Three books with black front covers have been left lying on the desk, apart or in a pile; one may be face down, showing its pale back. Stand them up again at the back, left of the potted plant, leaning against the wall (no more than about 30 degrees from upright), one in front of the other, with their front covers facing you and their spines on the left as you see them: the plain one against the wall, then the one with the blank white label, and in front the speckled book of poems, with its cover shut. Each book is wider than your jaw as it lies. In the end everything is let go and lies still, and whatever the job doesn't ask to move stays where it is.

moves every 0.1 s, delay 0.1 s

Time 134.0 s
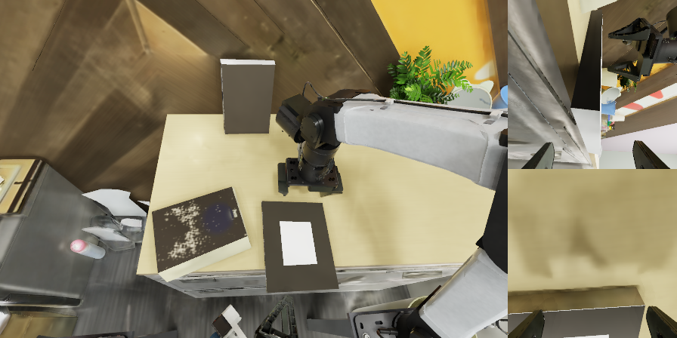C558 R536631315503600495600497498086 L523636260536508593504400507067

R497488508505500502500
R498489507504500502500
R498490506504500502500
R499493505503500502500
R500497502
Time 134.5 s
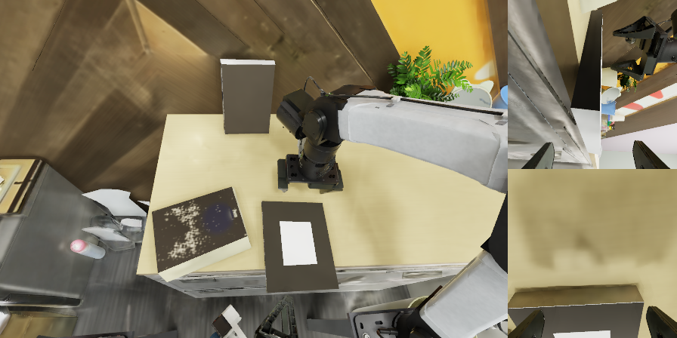C558 R535628316501600498600499498086 L523636260536508593504400507067

hold
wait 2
R497499502501501503500 L502500502500503500500
R495498504502503505500 L504501503500505500500
R490495508503507511500 L506501508501508502500
R486493509504509515500 L505502511502510505500
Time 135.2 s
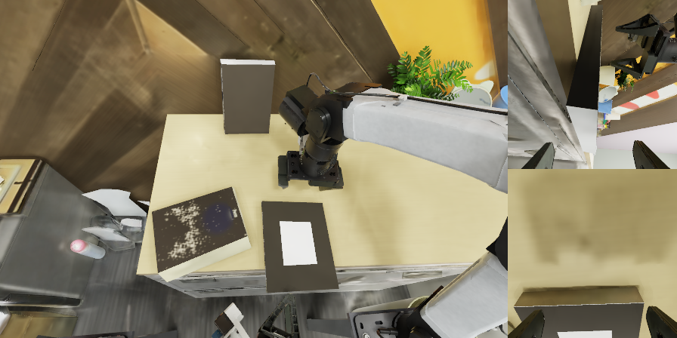C558 R534627318497600501600503497086 L525635260539507592499400508067

R484491509503512519484 L507504518502509507500
R484492505501513520484 L511505522502507508500
R484494502499513521491 L512504521501505506500
R484495501499512522500 L513501517501504503500
R484494501498511523500 L511499507500504500500
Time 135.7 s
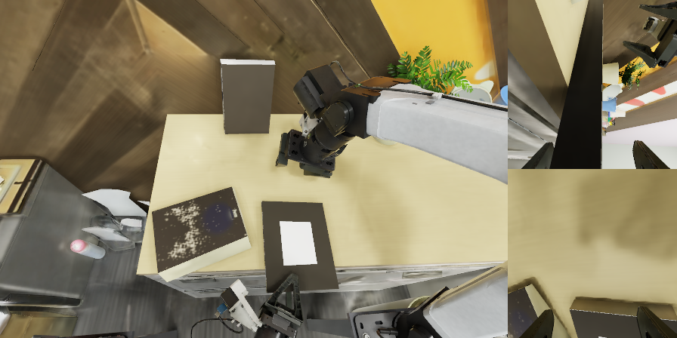C558 R527619326472595516594530487070 L527636270542508590505400506067

R484494500497510524500 L508499501500504500500
R484495499497509525500 L505498498500503499500
R485496497496507525500 L503498498
R487497495495505525500 L502498499
R487497494495504526500 L502498499
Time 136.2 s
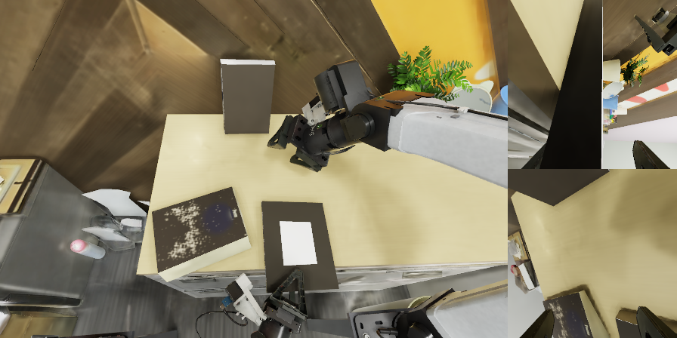C558 R521613333445578529577561482070 L529636271544508589506400506067

R489498490494502526500 L502498499500501499460
R491499487493500526500 L501498499500501499460
R494499483493498526500 L501498500500500500460
R496500480493497526500 L500496500500500499473
R499499474493494526500 L500496500500500500481
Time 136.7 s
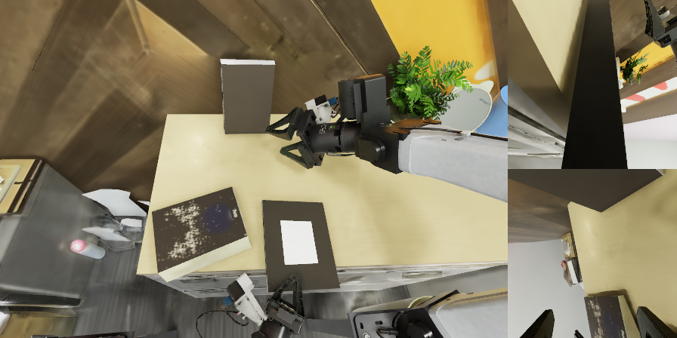C558 R517607335422552535551585487070 L530636271546508589505400506021

R502499470492492526500 L499496500500500500480
R507497464491490525500 L499495500500500500480
R511496459491488524500 L499495500
R513495457491487521500 L499490500
R512497459490487516500 L499485501
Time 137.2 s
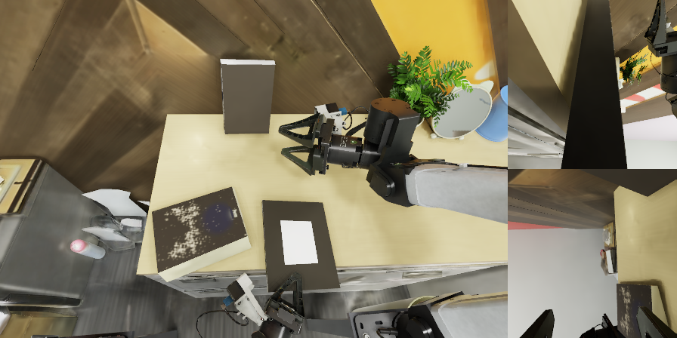C558 R520599329407519532519598498070 L530636271546508589505400506021

R510500463489488512500 L499482500
R508502470490490509500 L499481500
R506505476490492506500 L499478500
R505508480490493503500 L500475500500500497490
R504508483491495502500 L500473500500500496490
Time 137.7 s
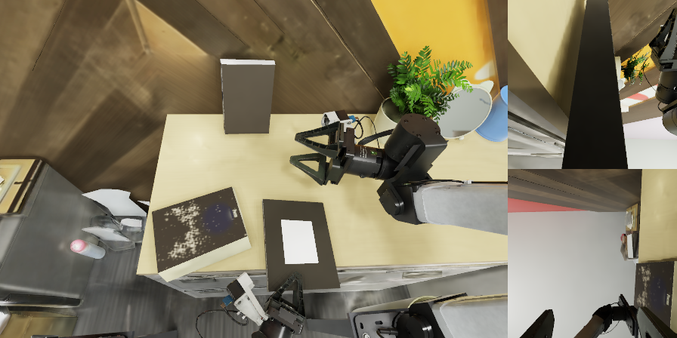C558 R524595321402505522505600498070 L530635271546509588509401506021

R504507485493496502500 L500473500500499496490
R503507486494496502500 L500475500500499496490
R504508487494497502500 L499472501500499495490
R504509487493497501500 L499471501500499495490
R503511488492497501500 L499471501500498494490
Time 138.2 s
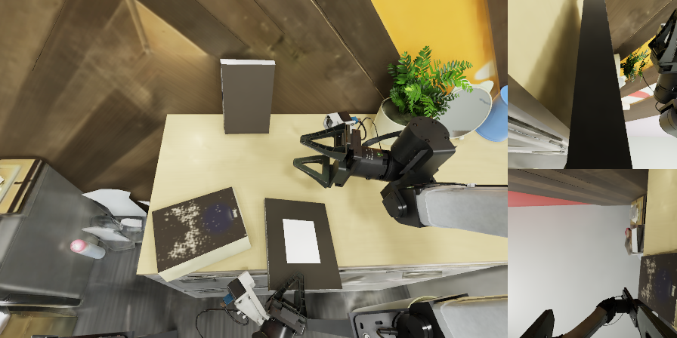C558 R525593318402502518502600498070 L530632270547510588511401506020

R501511490493498500500 L499473501500498493490
R501511491494498500500 L498476501500497494490
R501512492494499500500 L498478502500497494490
R501512492494499500500 L498477502500497493490
R501512492493499500500 L498477502500497493490
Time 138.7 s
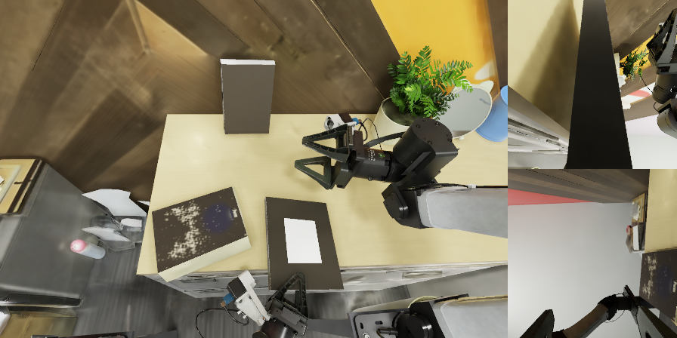C558 R526593317401502517501600497070 L530631270547511587512401506020

R500509495494499500500 L498477502500497493490
R500506497497499500500 L498480502500497494490
R500504499 L498487501500498496490
R500504500 L497495501
R500504500 L498500501
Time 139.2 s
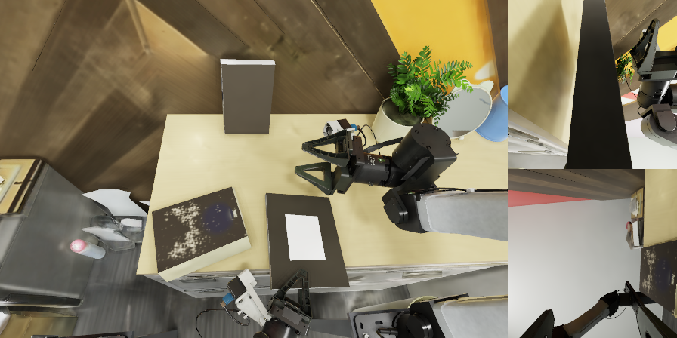C558 R526595315401502516501600493070 L530625271547508588506400506020

R500503500
hold
hold
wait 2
R509499507502501500500 L494496506501499501490
R518498514505501500500 L488492513501498503490
